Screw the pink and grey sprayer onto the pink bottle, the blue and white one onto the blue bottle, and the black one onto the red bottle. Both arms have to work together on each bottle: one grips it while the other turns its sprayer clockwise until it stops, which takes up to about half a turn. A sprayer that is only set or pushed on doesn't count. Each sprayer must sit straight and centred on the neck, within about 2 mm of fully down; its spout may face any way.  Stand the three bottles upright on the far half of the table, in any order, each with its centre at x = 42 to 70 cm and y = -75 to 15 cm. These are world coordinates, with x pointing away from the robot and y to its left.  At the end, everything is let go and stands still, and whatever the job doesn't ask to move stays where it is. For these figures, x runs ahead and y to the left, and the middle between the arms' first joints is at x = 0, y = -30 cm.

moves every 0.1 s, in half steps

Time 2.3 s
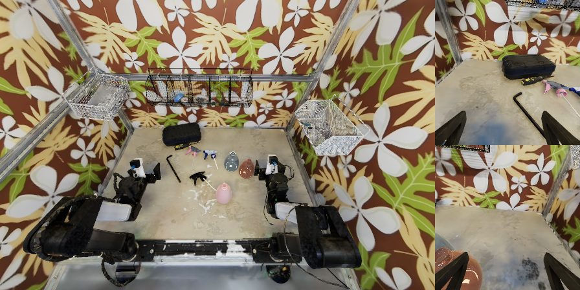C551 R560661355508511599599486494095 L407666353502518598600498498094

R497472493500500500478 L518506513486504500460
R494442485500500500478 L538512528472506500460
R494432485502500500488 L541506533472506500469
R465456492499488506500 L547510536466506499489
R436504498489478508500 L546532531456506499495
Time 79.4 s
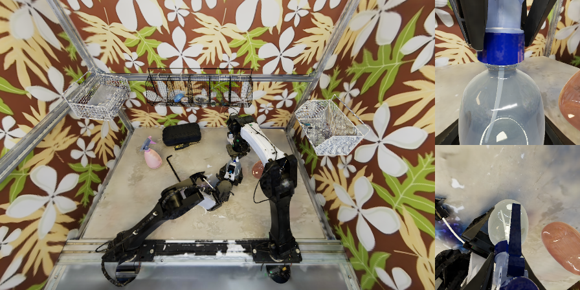C551 R521664360499600504596500529029 L519685362536505593593505464082

R506512503499594496500
R506510503499608496500
R506510503499614496500
R506510503499618496500
R506510501499620496500
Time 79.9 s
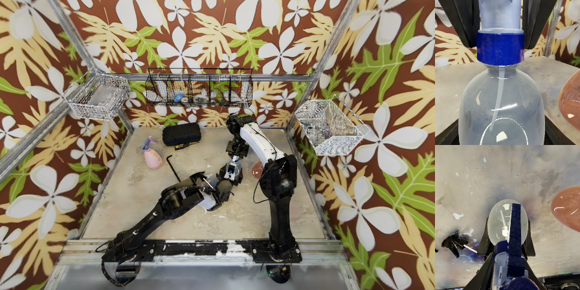C551 R521664360502600503594499467029 L519685362536505593593505464082

R506510501499622496500
R508512501497622495500
R508510501497624495500
R508510501499590496500
R508510499499558496500
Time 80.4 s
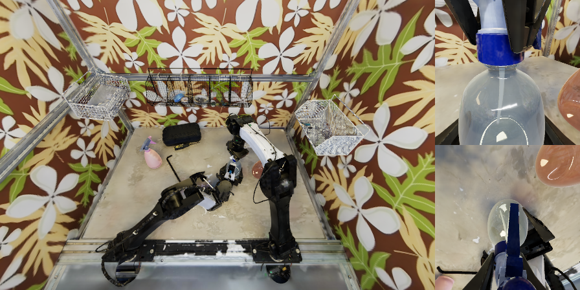C551 R522664360504600500557498418030 L519685362537505593593505463082

R508512499499532496500
R508510499499522496500
R506510499499514496500
R506510499499510496500
R506510499499508496500
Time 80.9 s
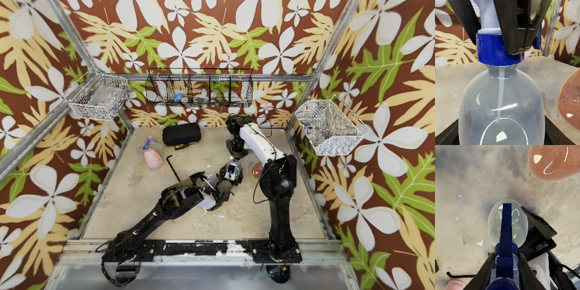C551 R522664360504600500549498413029 L519685362537505593593505463082

R508510499499506496500
R508510499499504496500
R506510499
R506510499
R506510499
R506510499
R504498501499490496514
R500486500499476496514
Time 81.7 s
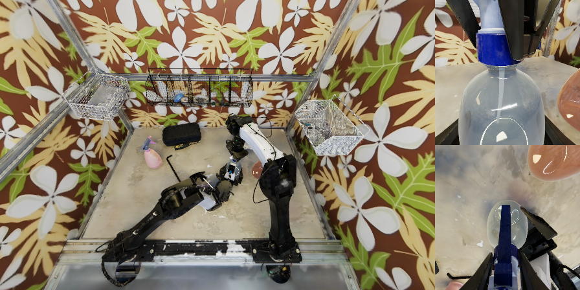C551 R522666360505600498548496413037 L519685362536504593593504464082

R500454502510470500509
R499406506527466506500
R501392508533470509500
R503370505543470513500
R508360501548468514500
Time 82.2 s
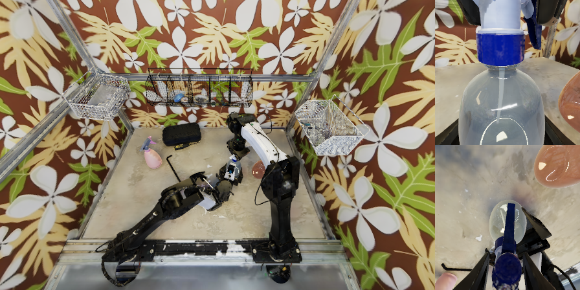C551 R522659360503600506560503420042 L519684362536504593593504464082

R508386501541474510500
R515404494542472501500 L494482511
R524422490546472491500 L488460524
R533436481549472485500 L474460551500490500490
R534432489553472486500 L465466567500484500490
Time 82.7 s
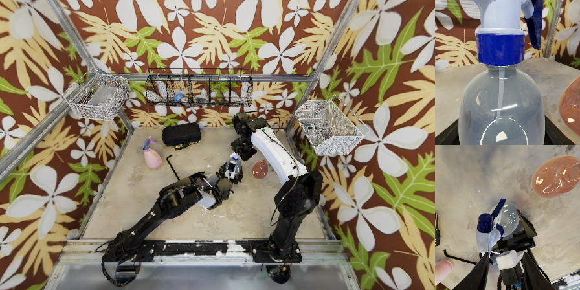C551 R527650354504597523569514429042 L518681364535504594593505465082

R527438494551474488500 L458474576500478498490
R513442510542480492500 L467488556498482500490
R513444510544478493500 L479510531497490504490
R517442505546478491500 L487524516495496503490
R521442493546478491500 L490530515
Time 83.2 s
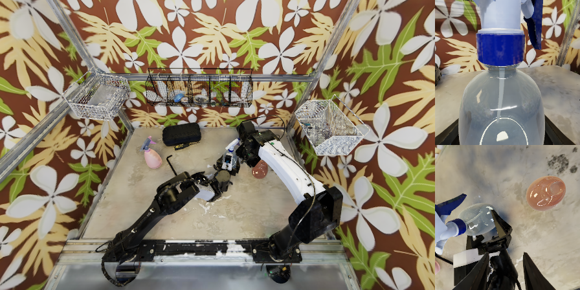C551 R533650350508593536577518438042 L514678373528502596596503472082

R512434504541482494500 L495530509
R506434513539482494500 L492536511497498504490
R504442513537482494500 L490542513495498505490
R507448505533484493500 L488546512495498505490
R508442503535484495500 L488550512495498505490
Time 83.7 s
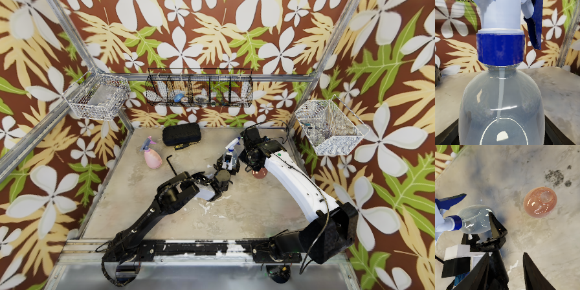C551 R536649348510588547581520445042 L514677373527502596596503473082

R507438505535484495500 L488552510495498505490
R507440505535484495500 L490550511495498505490
R505442507533486497500 L491546509
R500444512529488498500 L491538509
R498444514524490500500 L489538508
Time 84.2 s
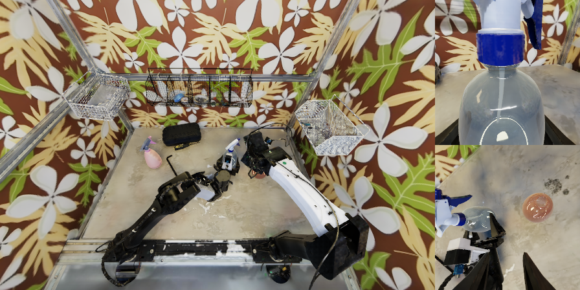C551 R537648346510584553584522451042 L514680374527503596596503473081

R496446516522492501500 L489536508
R498448514522494501500 L489536508
R498448512522494501500 L491532507
R498452510518494501500 L495520503
R497466508512496502500 L502506500
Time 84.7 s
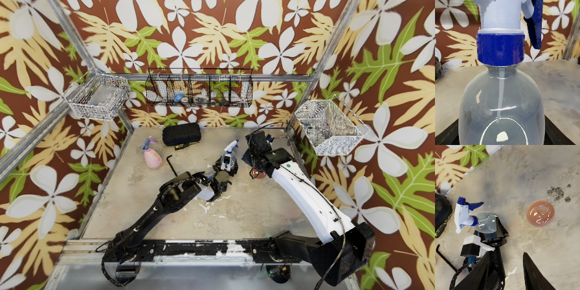C551 R537643347508580560585525455042 L512684375526505597596505474081

R497482508506498501500 L504498499
R495490505 L504496499
R497492504
R498496502
hold
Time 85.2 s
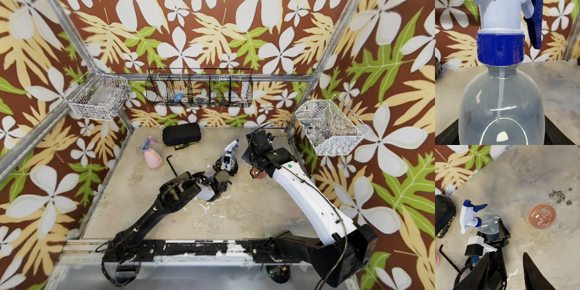C551 R537641348508579561586526456042 L512684375526505597596505474081

hold
hold
hold
R514500488513494494500 L500498502500500500514
R528496474524488488500 L499498506500500500513
R542498462535482481500 L501478496500500500510
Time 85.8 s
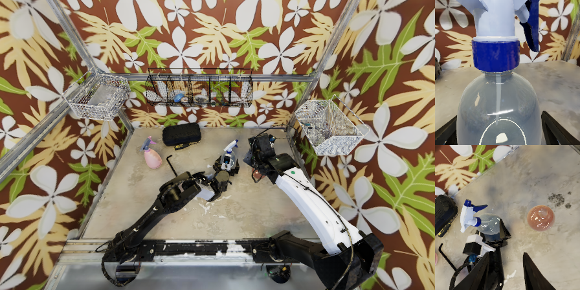C551 R539641345507574567588527461042 L512684375526504596596504474093

R548496463540480478500 L502460486
R549496471542478476500 L496446471
R548500477542478476500 L492430460
R544500477542476474500 L487422441
R538500476542474476500 L483424427
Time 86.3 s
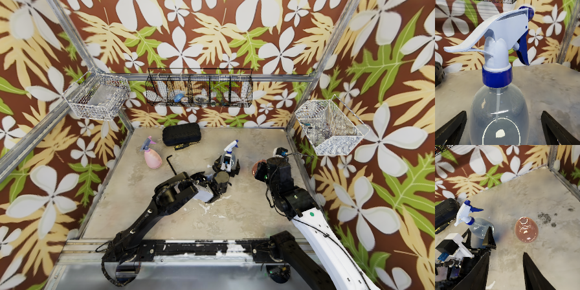C551 R550641335507553585595523478042 L512677369528504596596504472093

R518498487531478483500 L480450444
R514500488531476483500 L476458448
R517502484533472481500 L468462446
R526516474536470477500 L458464447488488496500
R526508466540468476500 L461460451479484491500
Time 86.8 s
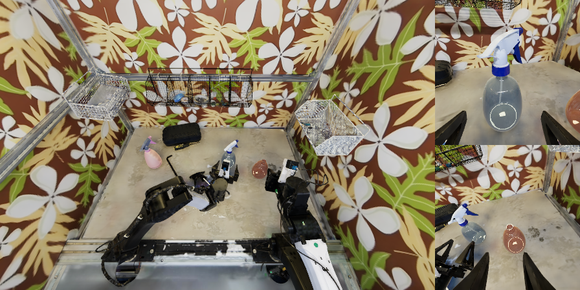C551 R559641329507531595598515488042 L509672358527507596596504472093

R513500468542462476500 L460466470468480487500
R505502470541456474500 L452490482459476490500
R499508467539452474500 L443518489450474494500
R491506466539448474500 L441536489445472500500
R469500477530450478500 L443534491445472500500
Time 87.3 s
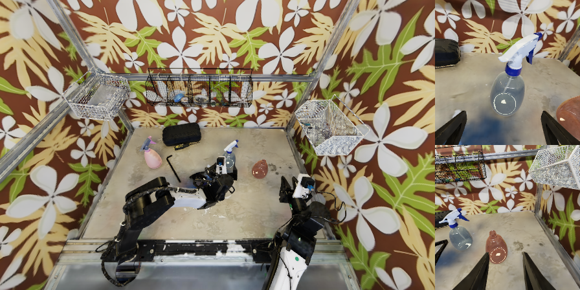C551 R572642321505507600600503495042 L504670355519528594598488484093

R449494488519452485500 L441524489446472498500
R440490497512458490500 L437520490446472496500
R462498496505474493500 L433520490444474495500
R478508499502484498500 L433520488444474495500
R484514498500488500500 L432518481444474495500
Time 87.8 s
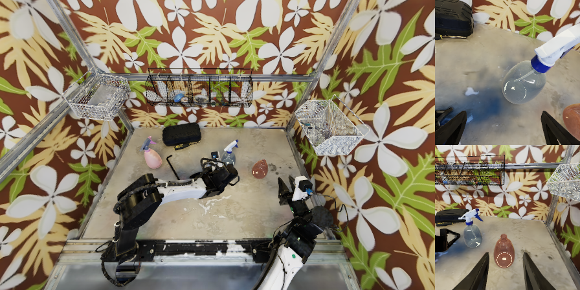C551 R566640320488500599599496512042 L498673355509555583598478503093

R490514498498492502500 L435516478444476495500
R496510499 L435512476444476497500
R500506500 L435510476444476497500
R502506500 L435510476446476498500
R504504501 L434520471444478497500
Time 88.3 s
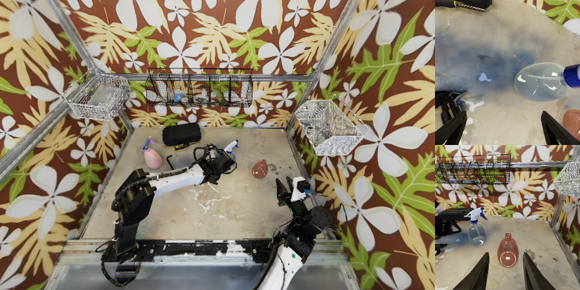C551 R564641320484500599599496516042 L492674354506577564593473524093

R504504501 L432528467441478499500
R504504501 L435530465439480501500
R504504501 L438534466439480501500
R504504501 L439538462439480503500
R502504500 L438540458437480502500
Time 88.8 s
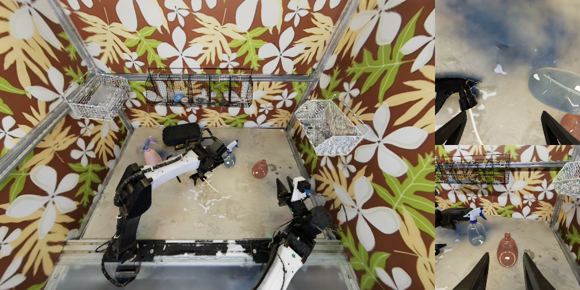C551 R565641320484500599599496516042 L485675354507592539586475544093

L438536458437480502500
L438532458437480500500
L442528457439482501500
L447524453443486501500
L453520454449488502500
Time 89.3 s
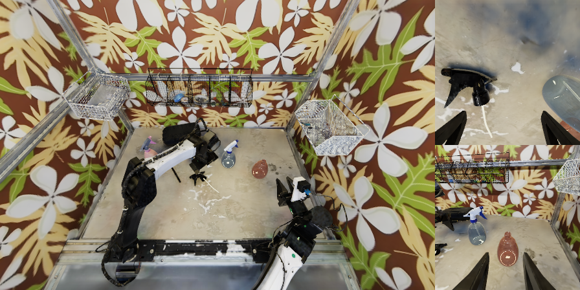C551 R565642320484501599599497516042 L479678354512599512579483559093

L461516453461492506500
L462514458465492507500
L464514460465492507500
L459514465461490504500
L457514467463490506500
